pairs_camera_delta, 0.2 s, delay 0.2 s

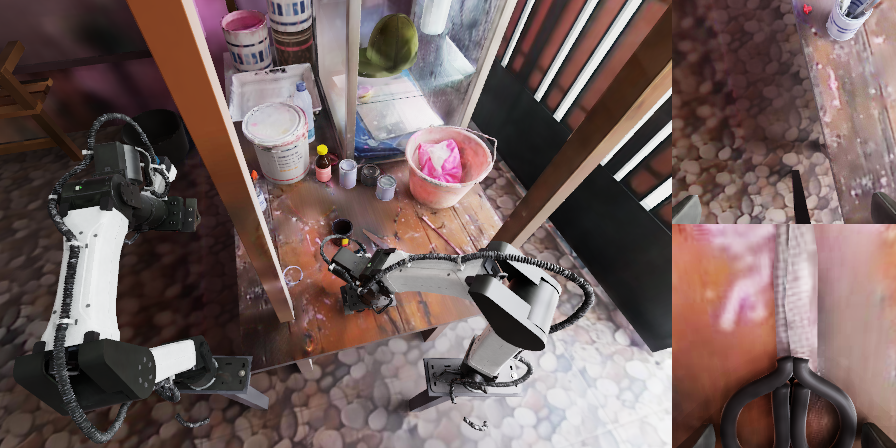R 76 201 842, -2 44 90, 98 -15 10, 78. L -353 -12 716, -1 10 99, 100 1 1, 92. Camera 826, -1 -56 -83

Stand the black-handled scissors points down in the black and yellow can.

R: position x=+1 y=-1 z=+1 rotation rx=+0.0 ry=+0.2 rz=-0.1 grip=-21 | L: position x=+0 y=+0 z=+0 rotation rx=+0.0 ry=-0.1 rz=+0.0 grip=+2
